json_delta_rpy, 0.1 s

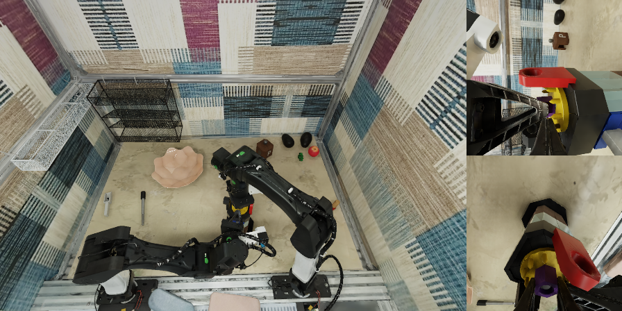R 229 -95 196, 0 0 -100, -96 -29 0, 22. L 196 -87 186, 95 -25 -17, -18 -1 -98, 0. Camera -132 -73 893, 64 -1 -77, -3 -100 -1

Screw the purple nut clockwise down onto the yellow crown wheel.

{"right": {"position": {"x": -1.3, "y": 0.3, "z": -0.2}, "rotation": {"roll": 0.1, "pitch": 0.3, "yaw": 0.0}, "grip": 0.39}}
